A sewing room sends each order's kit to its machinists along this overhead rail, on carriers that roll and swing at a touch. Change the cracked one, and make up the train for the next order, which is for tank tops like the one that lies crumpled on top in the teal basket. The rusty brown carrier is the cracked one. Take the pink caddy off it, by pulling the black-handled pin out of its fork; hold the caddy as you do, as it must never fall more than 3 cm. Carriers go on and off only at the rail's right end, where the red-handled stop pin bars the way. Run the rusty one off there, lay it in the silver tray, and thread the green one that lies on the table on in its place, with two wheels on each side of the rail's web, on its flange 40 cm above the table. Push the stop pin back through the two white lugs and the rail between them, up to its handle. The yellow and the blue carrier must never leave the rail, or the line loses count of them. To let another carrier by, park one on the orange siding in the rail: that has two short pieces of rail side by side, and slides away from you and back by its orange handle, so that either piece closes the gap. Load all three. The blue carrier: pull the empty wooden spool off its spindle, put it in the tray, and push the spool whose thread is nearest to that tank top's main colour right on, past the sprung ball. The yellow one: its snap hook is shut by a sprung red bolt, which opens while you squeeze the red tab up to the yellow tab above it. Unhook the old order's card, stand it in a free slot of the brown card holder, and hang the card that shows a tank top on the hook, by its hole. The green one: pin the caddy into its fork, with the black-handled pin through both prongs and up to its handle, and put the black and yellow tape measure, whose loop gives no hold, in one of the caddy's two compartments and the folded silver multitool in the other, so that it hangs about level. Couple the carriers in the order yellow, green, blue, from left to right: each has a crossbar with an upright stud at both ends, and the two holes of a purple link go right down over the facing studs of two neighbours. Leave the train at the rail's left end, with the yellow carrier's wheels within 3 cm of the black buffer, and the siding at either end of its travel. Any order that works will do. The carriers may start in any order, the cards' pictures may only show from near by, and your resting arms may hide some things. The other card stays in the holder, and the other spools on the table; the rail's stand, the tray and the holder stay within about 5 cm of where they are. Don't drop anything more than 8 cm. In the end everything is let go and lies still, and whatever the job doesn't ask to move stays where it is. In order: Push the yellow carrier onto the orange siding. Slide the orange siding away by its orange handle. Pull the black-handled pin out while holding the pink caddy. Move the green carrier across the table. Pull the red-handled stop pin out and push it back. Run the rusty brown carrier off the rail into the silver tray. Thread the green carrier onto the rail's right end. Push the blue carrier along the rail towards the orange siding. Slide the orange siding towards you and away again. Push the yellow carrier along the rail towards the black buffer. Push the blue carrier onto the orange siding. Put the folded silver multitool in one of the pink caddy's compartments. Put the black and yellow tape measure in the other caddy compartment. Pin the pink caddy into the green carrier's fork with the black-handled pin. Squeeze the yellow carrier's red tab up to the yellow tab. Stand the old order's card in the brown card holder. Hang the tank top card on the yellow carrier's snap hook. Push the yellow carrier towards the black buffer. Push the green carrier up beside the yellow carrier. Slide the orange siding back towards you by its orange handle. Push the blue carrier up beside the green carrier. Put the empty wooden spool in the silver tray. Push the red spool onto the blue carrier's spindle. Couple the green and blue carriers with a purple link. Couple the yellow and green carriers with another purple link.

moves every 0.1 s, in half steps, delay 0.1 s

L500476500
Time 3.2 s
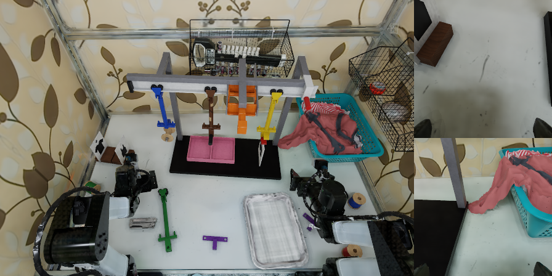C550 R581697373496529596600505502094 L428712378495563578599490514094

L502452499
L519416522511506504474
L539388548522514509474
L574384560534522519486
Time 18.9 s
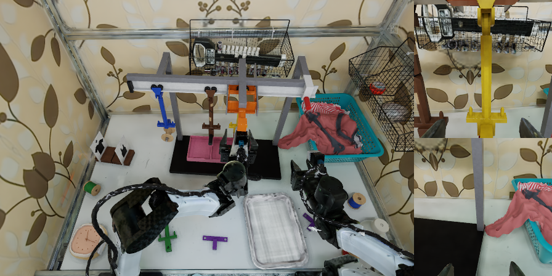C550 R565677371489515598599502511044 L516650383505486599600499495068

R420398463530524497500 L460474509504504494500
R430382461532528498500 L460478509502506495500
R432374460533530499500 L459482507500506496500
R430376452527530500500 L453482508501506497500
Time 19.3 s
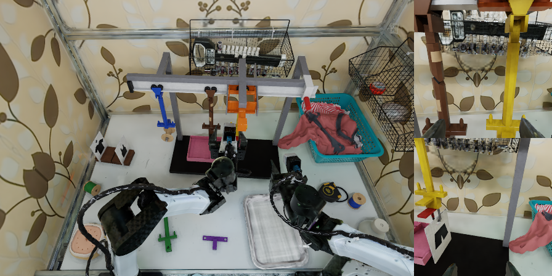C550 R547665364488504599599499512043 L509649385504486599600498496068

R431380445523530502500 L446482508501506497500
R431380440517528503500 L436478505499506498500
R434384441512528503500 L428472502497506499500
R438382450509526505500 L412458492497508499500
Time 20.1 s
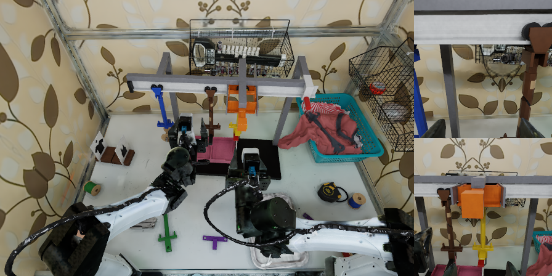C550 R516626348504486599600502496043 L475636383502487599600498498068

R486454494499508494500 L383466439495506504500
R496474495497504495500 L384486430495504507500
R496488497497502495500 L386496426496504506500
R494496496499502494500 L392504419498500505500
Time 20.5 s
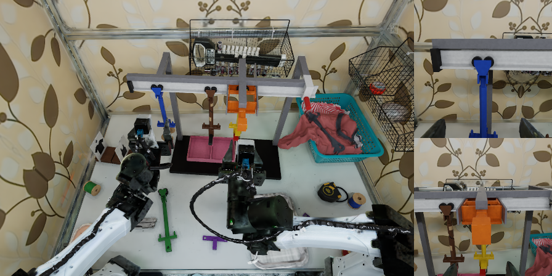C550 R515621348508486599600503493043 L450627371497483599600498502068

R492498497499500494500 L395508417499498503500
R492498497 L414508419499498503500
R490498498 L428508426498498501500
R490498498 L460510446498502501500
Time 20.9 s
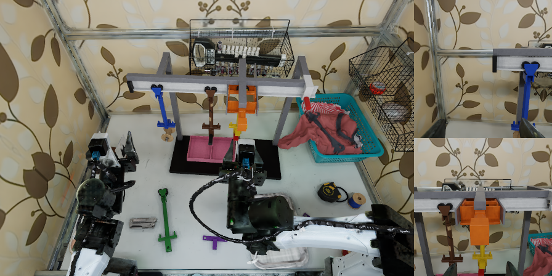C550 R515621348508486599600502492043 L429623355488476596599499512068

R493498499 L482518467494506501500
R494502501 L502524490491510500500
R496504500 L510516497493510499500
R497504499 L512508501496508497500
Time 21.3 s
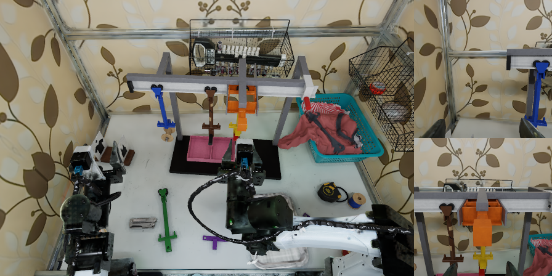C550 R514620347508486599600501492043 L426626351488479597599500513068

L509502500
L506498499
L506496499
L505496497
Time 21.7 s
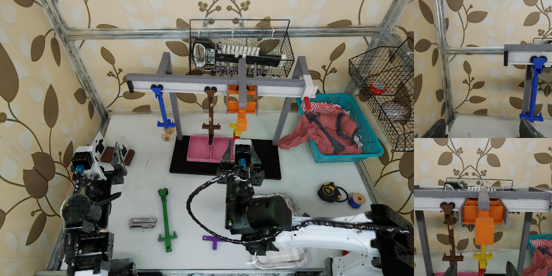C550 R514621347507486599600500493043 L426627351489480597599499511068

L504496498
L502496499
hold
hold
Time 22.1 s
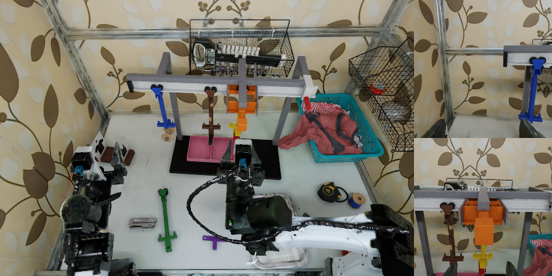C550 R514620347507486599600501493043 L427626351489480597599499511068

hold
hold
hold
R501498506
R503496512
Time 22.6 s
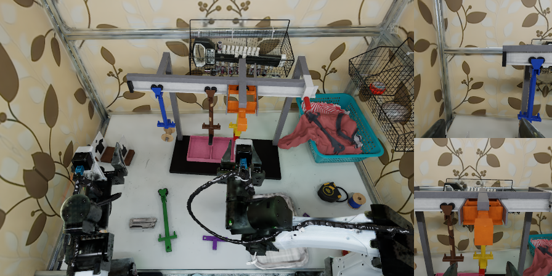C550 R514620347507486599600501493043 L427626351490480597599499510068

R504494518
R506490522
R510484529504498505500
R511476532505498506500
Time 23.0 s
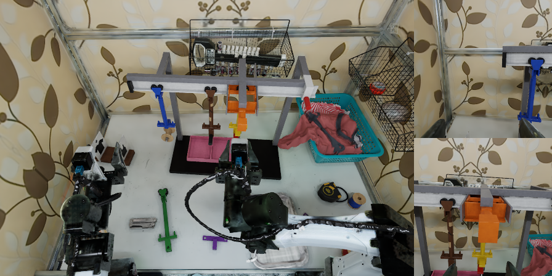C550 R514623350508488599600496492043 L427626351490479597599499510068

R512474534504496509500
R509472533504496509500
R510472529505494511500
R508472525505494511500
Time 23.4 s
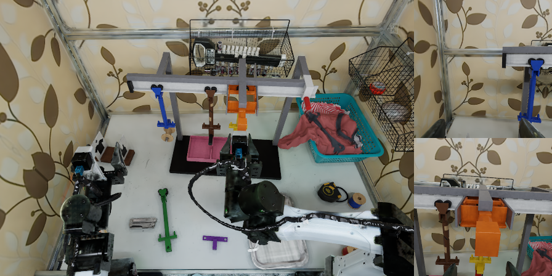C550 R514622355508487599600496491043 L427626351490479597599499510068

R509476518503496510500
R511476513503498510500
R510474506503498512500
R513474505503498512500
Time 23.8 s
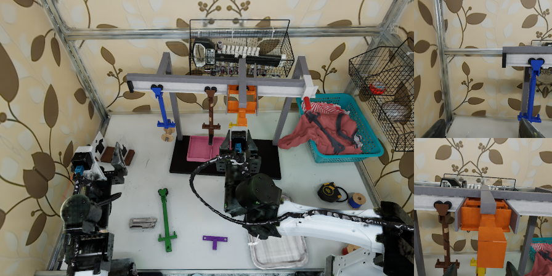C550 R514623357507488599600496492043 L427626351490479597599499510068

R512472503503500512500
R514472502505500511500
R514472502505500511500
R514474502505500511500
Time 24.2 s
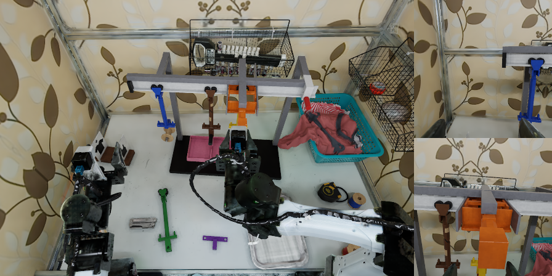C550 R514622358507488599600496492043 L427626351490479597599499510068

R514476502504500509500
R511478499503500507500
R506486499503498505500
R500494500
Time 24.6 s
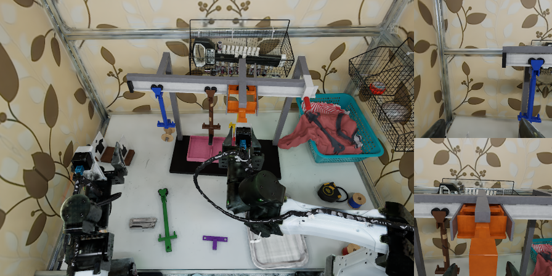C550 R516619358508486599600501492043 L427626351490479597599499510068

hold
R496506502
R498506501
R498506501
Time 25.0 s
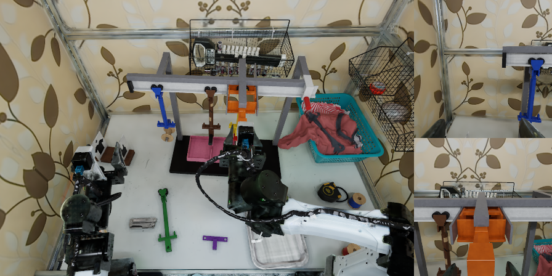C550 R516618358507486599600502493043 L427626351490479597599499510068

R498506501
R498506501
R498506501
R498504501
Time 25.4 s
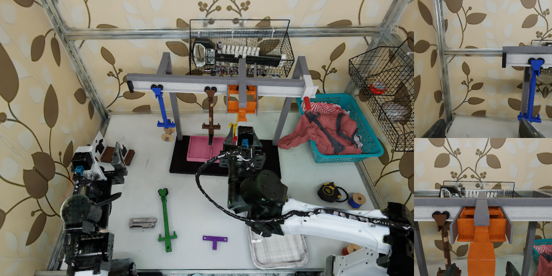C550 R516619358507486599600501493043 L427626351490479597599499510068

R500504500
hold
hold
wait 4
R500504500500500500475
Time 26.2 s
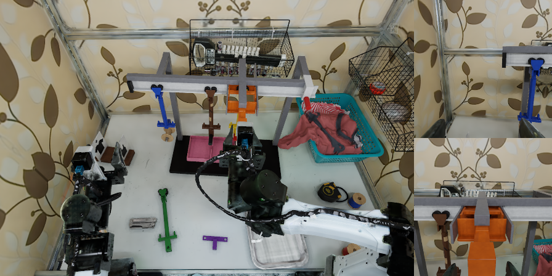C550 R516619358507486599600501493043 L427626351490479597599499510068

R500504500500500500475
R500502500500502500487
hold
hold
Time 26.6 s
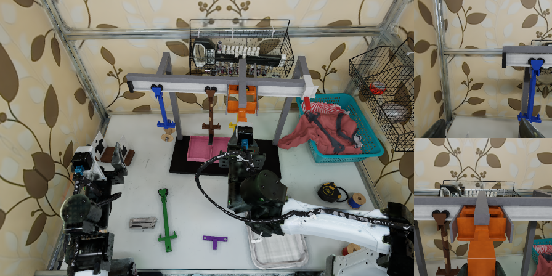C550 R516619358507486599600501493022 L427626351490479597599499510068

hold
R500500500500500500506
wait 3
R500500504
R500500509
R498502519
R497504530
R499504543
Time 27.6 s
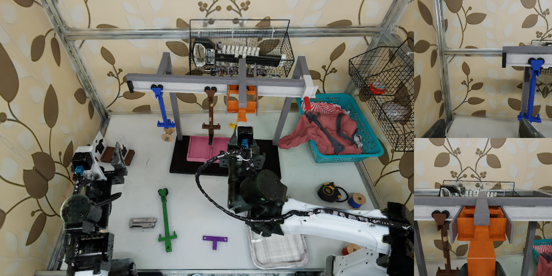C550 R516619359507485599600501493022 L427626351490479597599499510068

R499504549
R499504552
R500504551
R500504551
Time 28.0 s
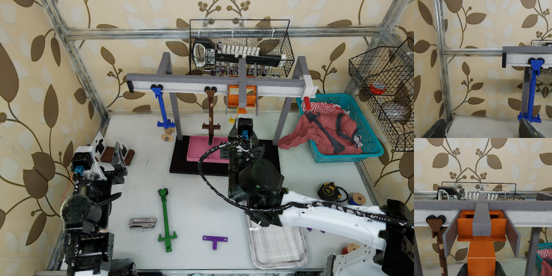C550 R516619366507485599600501493022 L427626351490479597599499510068

R500504551
R500504551
R500504551
R500504547
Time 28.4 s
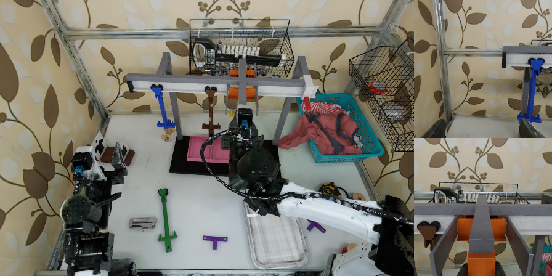C550 R517619373507485599600501493022 L427626351490479597599499510068

R499504543
R498504532
R499504525
R499502521
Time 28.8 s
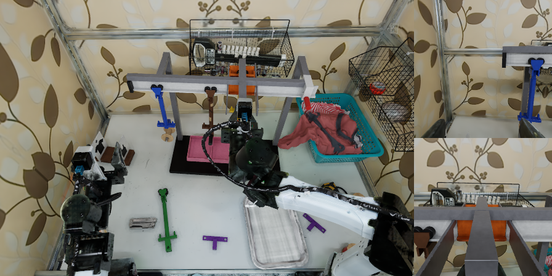C550 R517619377507485599600501493022 L427626351490479597599499510068

R501500520
R501500520
R501500520
R501500520
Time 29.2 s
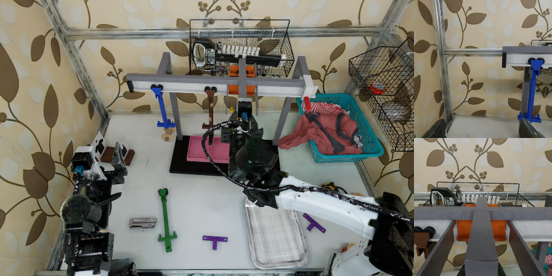C550 R517619377507485599600501493022 L427626351490479597599499510068

R501500520
R501500520
R501500520
R501500520
R501500520
R501500520
R502500521
R502500521
R502500521
R502500521
R502500521
R502500521
R502500521
R502500521
R502500521
R502500521
R502500521
R501500524
R502498526
R502500526
R502500526
R502500526
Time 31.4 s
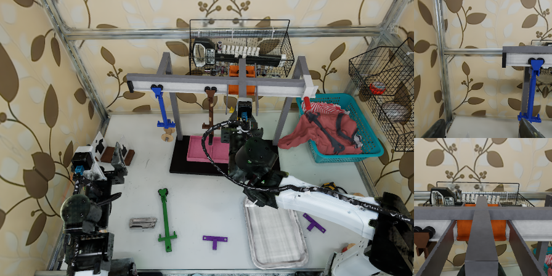C550 R517619377508486599600501493022 L427626351490479597599499510068

R502500526
R502500526
R502500526
R502500526
R502500526
R502500526
R502500526
R500500513
R500500500
R500500500500500500521
R501500502500500500521
R501500502498500501513
hold
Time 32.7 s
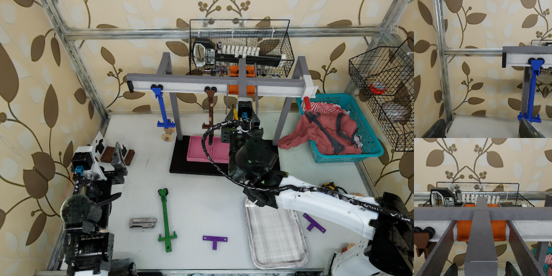C550 R517619377508485599600501493042 L427626351490479597599499510068

hold
hold
hold
hold
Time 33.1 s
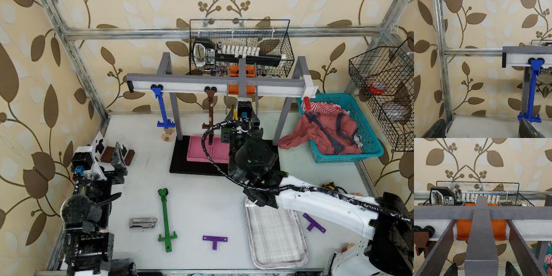C550 R517619377508486599600501492042 L427626351490479597599499510068

hold
R500494500
R500492500
R502492499
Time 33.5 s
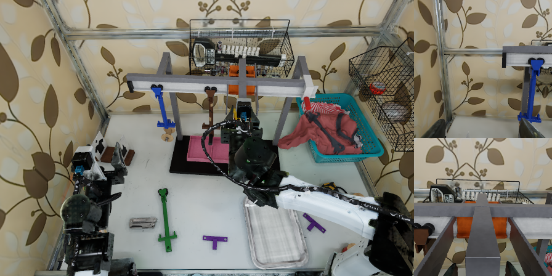C550 R517620377507487599600500493042 L427626351490479597599499510068

R502494499
hold
hold
R501500493 L510508506498504501471
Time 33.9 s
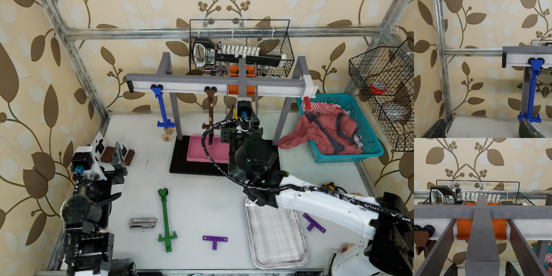C550 R517619377507487599600501493042 L427626351490479597599499510068

R501502484 L521518512496510502471
R500504473 L542540526493520503483
R503506465 L555556535491528504500
R502510454 L577572549490538507500
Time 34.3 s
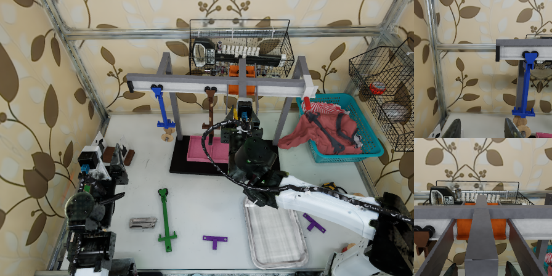C550 R517620375507486599600502493042 L432633354497485599600499503039

R505508451 L594578556491546509500
R504512436 L607578559494552510500
R504518422498502501500 L610572558495554509500
R501542448490492525490 L611560555500554509500
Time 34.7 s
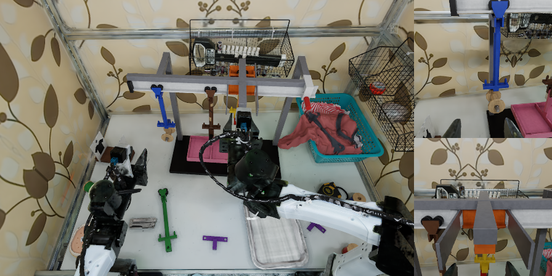C550 R515622367506486599600502494042 L447654366522502598598500478039

R501562484481482547490 L610550553505556506500
R498582514472472567494 L609544551507556505500
R488604526467464574500 L609542551508556503500
R473622527464456577500 L609526549512556503500
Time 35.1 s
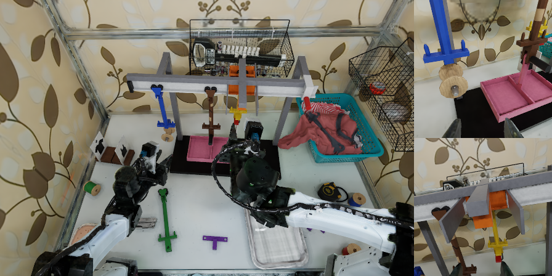C550 R516628366499495600595530503033 L463675375547518587588497453039

R465628524462452578500 L607512555516554501500
R461624521462450581500 L593502550517548498500
R462610518461450585500 L581500543515544499500
R462598514463450589500 L559492529515534499500
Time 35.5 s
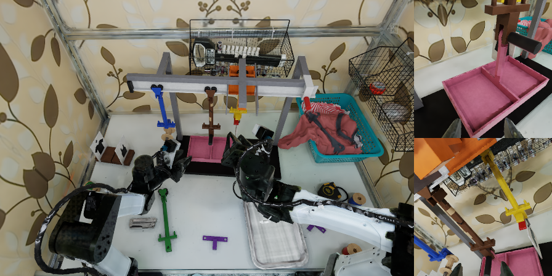C550 R512647372478508597576564512033 L478685384566521572575495434039

R460590513465450593500 L543488519513526500500
R455586513468450594500 L529482508513516498500
R453586514469450593500 L518480505511512499500
R455576508473452586500 L512478505511508499500
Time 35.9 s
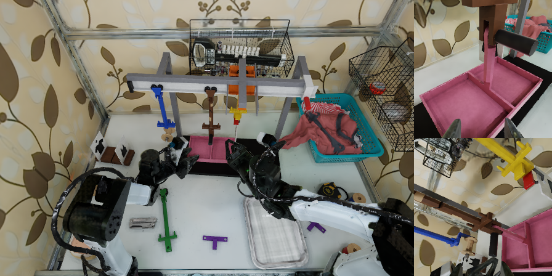C550 R510664377456512589541591508033 L483686385572520567568496427039

R459558502478456582500 L508478507511506499500
R464524495486464567500 L506480508510504497500
R473504491493472554500 L504482509508502498500
R483488488500480536500 L503484507508502498500
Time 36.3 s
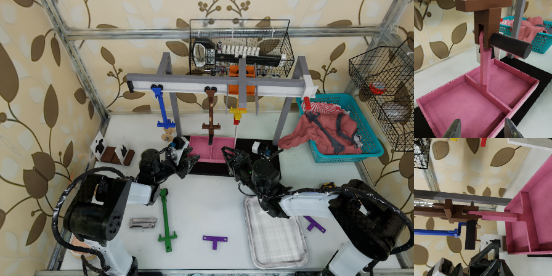C550 R505675379440507579509600498033 L483685386573518566567497426039

R492488488502488523500 L502488504
R497494488503492512500 L501494502
R499504489503496505500
R500512491
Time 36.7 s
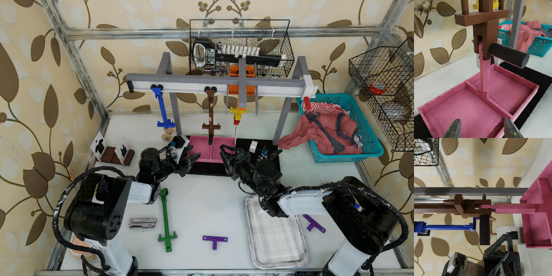C550 R503671379436499577498600500033 L484683386574516566566499425039

R503516492
R502516495
R500508496
hold
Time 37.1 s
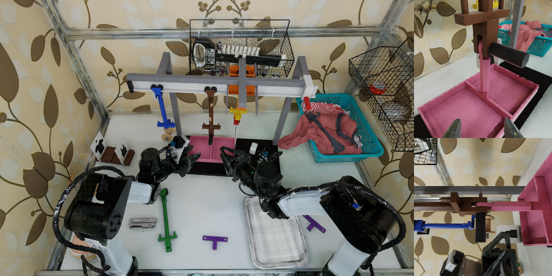C550 R504673378435500576499600499033 L484684386574516566566499425039

hold
hold
hold
hold
